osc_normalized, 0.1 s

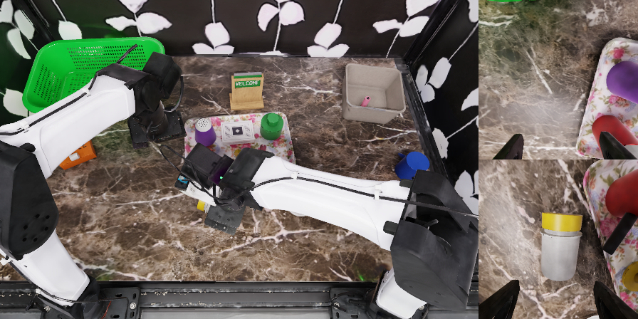R 205 21 81, 14 15 -98, 94 -32 9, 75. L 368 180 103, 19 7 -98, 30 -96 -1, 73. Camera -3 -2 719, 45 -1 -89, 0 -100 1

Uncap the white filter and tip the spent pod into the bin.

[-0.009, 0.006, -0.015, -0.002, -0.004, -0.007, -0.60, 0.000, 0.000, 0.000, 0.000, 0.000, 0.000, -0.58]
